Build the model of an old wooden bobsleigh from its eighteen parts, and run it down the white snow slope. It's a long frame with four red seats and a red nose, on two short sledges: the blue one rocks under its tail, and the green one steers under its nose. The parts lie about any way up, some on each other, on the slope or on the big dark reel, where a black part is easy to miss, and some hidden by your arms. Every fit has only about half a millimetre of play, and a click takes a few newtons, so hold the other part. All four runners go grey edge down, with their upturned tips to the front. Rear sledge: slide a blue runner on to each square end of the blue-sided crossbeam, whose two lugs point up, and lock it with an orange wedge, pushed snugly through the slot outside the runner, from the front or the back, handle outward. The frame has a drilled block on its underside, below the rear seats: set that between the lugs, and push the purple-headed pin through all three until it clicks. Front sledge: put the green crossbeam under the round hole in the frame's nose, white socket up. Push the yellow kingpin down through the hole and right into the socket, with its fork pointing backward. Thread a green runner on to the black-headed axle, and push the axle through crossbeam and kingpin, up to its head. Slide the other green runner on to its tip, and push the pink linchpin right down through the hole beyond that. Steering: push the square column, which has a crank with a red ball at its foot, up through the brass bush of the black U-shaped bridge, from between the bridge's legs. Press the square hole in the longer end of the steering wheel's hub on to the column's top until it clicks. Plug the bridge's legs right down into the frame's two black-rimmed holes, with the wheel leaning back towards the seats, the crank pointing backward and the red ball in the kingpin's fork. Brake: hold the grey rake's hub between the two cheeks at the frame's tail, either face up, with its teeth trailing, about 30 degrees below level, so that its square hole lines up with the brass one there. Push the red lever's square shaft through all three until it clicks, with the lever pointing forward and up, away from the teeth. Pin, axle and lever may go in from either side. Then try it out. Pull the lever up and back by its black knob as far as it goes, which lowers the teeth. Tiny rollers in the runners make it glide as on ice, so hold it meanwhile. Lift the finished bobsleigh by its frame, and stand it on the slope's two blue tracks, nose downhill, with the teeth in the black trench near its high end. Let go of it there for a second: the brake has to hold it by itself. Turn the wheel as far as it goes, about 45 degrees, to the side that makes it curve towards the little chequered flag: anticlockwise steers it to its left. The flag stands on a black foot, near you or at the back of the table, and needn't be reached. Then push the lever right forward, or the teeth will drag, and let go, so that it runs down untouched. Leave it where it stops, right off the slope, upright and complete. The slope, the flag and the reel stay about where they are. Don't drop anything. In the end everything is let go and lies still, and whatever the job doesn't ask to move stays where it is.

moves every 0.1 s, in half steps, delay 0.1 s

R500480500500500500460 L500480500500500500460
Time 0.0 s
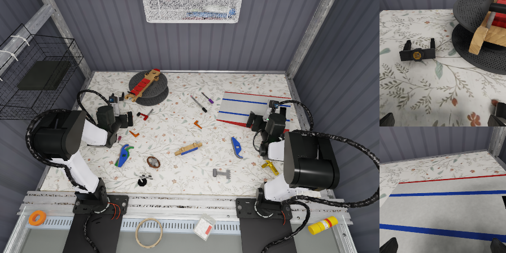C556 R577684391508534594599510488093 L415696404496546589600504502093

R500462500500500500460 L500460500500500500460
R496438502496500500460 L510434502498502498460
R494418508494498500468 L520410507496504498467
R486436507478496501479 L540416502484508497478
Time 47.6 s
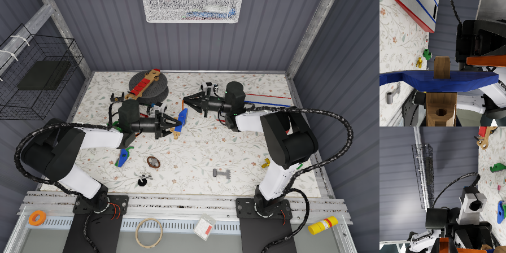C556 R491650382402499519498600490009 L490663363599512508511401510022

R506444494522498509492 L500458508522498489490
R506444494520498509492 L500470506516498493490
R506448494518498507492 L500474504514500493490
R506452494516496507492 L500476504514500493490
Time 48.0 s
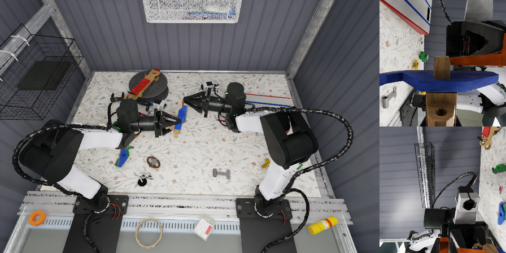C556 R491649382402498519497600493009 L490661363599510509509401506022

R504456494514496505492 L500480504512500495490
R502466494512496503492 L500486502508500498490
R500476496508496504492 L500494502
R500484500506498502492
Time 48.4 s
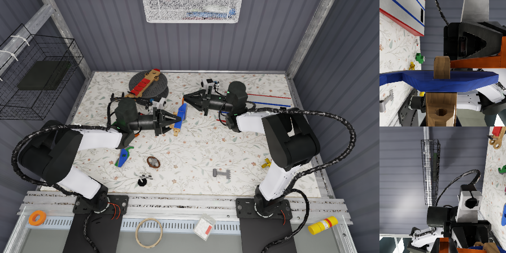C556 R491645381402495517495600498009 L490658363599506510506400501022

R500490502 L502504502
R500494504 L502506502
R500496504 L502506502
R500498504 L502506504
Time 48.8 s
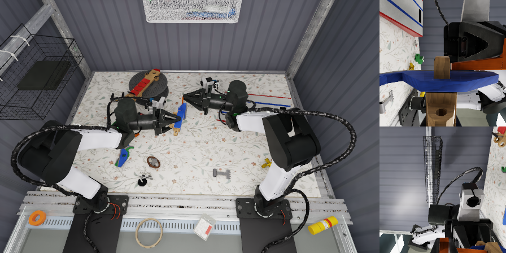C556 R491643380401494515494600500009 L490657363599505510506400498022

R500498504 L502508502
L500510502494500502490
L500510502494500502490
L500510500
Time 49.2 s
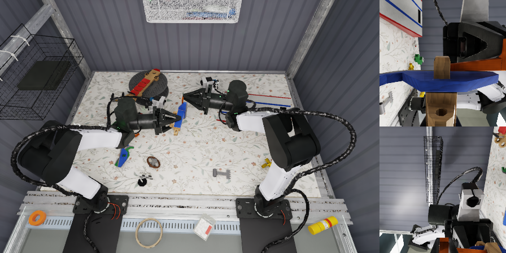C556 R491643381401494515494600500009 L490656364599505510506400497022

L500508500
L500508500
L500506500
L500504500
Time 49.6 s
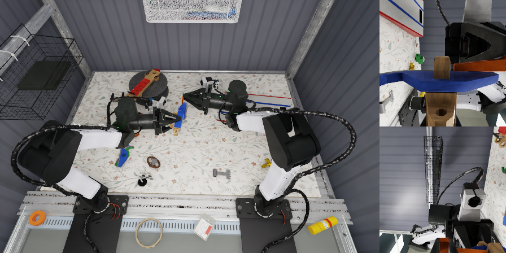C556 R491643381401494515494600500009 L490657364599506510506400499022

hold
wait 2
R500500496500502502492
R500500492
R500502490
